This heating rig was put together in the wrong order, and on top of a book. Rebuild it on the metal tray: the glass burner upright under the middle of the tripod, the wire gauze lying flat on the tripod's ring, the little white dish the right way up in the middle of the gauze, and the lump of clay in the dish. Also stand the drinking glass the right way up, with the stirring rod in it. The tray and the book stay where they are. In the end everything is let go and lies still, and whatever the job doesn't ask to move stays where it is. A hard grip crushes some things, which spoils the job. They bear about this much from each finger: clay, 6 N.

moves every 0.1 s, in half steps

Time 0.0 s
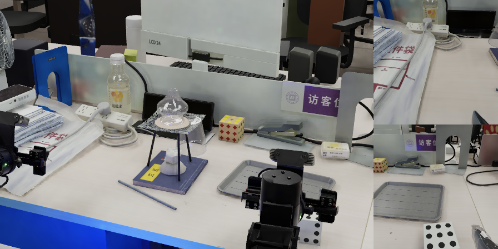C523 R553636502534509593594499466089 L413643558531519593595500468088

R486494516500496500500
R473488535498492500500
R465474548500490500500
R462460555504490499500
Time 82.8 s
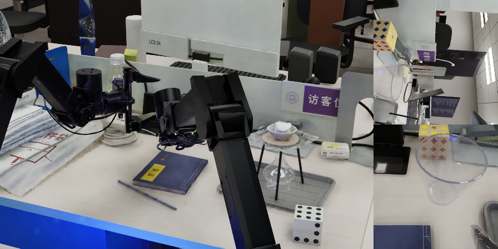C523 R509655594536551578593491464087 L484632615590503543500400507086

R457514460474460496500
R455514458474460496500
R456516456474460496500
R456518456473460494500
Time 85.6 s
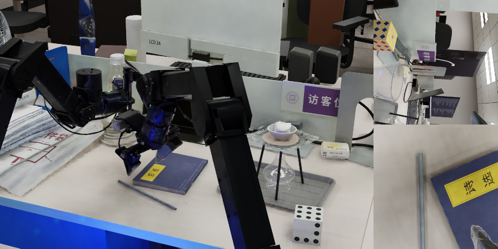C523 R475657561473591530569497573087 L484632615590503543500400507086

R499518490494498499500
R499514492
R499508496
R499504496
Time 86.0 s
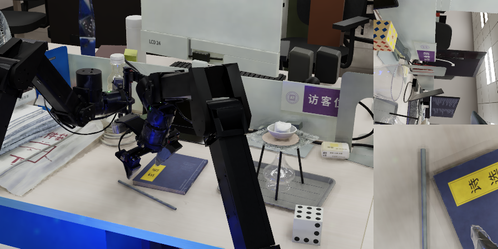C523 R475659560472592528568498573087 L484632615590503543500400507086

hold
hold
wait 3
R498506502498500500460
R498510502496500497460
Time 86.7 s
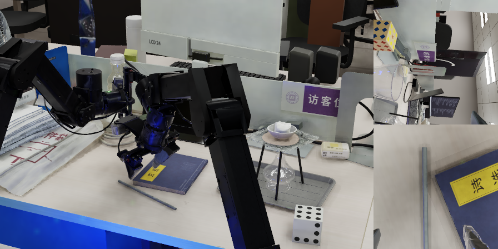C523 R475660560473593526568499573064 L484632615590503543500400507086

R495518503495500495460
R494522503493502493466
R493528505493502491478
R495530505493502489491
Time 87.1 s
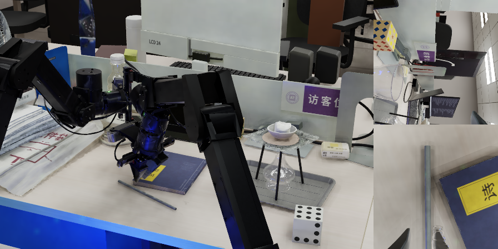C523 R473664560475594522567500574022 L484632615590503543500400507086

R497528506497502492500
R499524506499504494500
R499520508
R499516510
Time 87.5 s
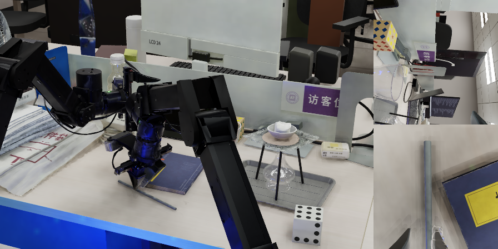C523 R472670560479596519568500574020 L484632615590503543500400507086

R499512510
R499512510
R499512508
R499512508
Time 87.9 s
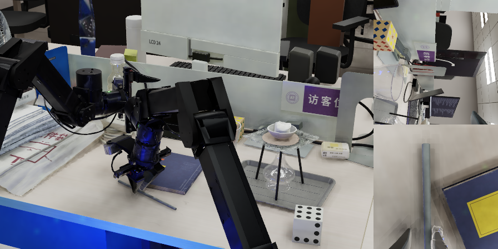C523 R471672561479596520568500574020 L484632615590503543500400507086

R499510508
R501506506
R501504506
R501506504
R501506504
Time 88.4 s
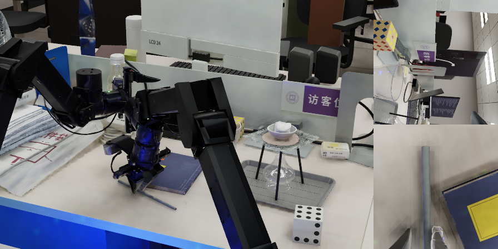C523 R471673561479596520568499574020 L484632615590503543500400507086

R501504504
R504504503
R502504502
R502504502
R502504500
R502504500
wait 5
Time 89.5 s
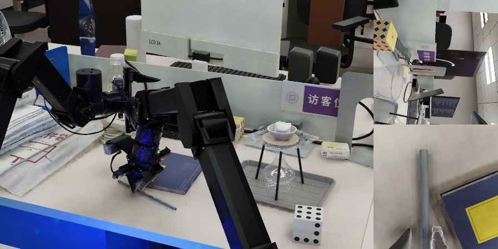C523 R471673562479595521568499573020 L484632615590503543500400507086

R502502500498500500480
R502502500498500500480
R501504494496498499493
R499502492496498499495
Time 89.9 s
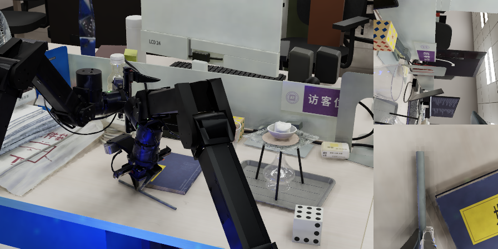C523 R471673563480595522569498573006 L484632615590503543500400507086

R499502492496498499495
R499502494498500500495
R499478494
R499456494
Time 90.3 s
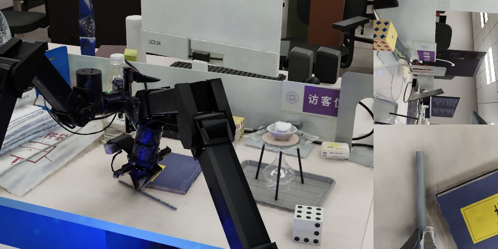C523 R472672562481596520569498573006 L484632615590503543500400507086

R504422499502500500495
R505390511510502503495
R516384528522506505495
R531390541531510506495
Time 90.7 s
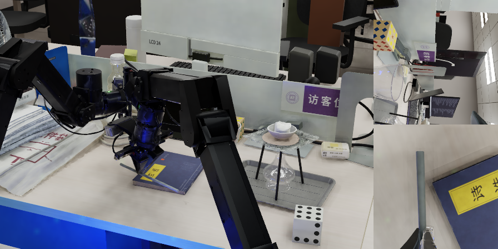C523 R474659563480595524570497572006 L484632615590503543500400507086

R543408554542514506495
R548416565550514507495
R547416571553514509495
R547412573555516510495
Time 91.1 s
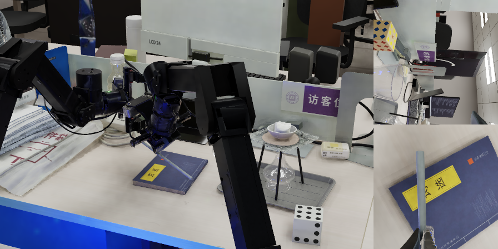C523 R484651572482587546576483562006 L484632615590503543500400507086

R547408571555516508495
R545406571555514508495
R547404571555514508495
R551404570555516508495
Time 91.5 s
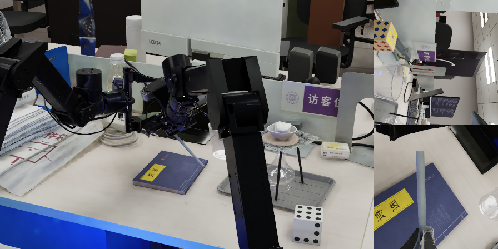C523 R492643581484573567581471551006 L484632615590503543500400507086

R551402568555516508495
R549398567555516508495
R543400570554514505495
R539402572550512505495
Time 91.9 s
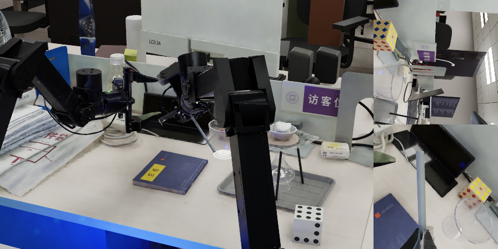C523 R502633594490549586587462532006 L484632615590503543500400507086

R530416563542510506495
R526424564538510505495
R525420570540510503495
R526418574540512503495
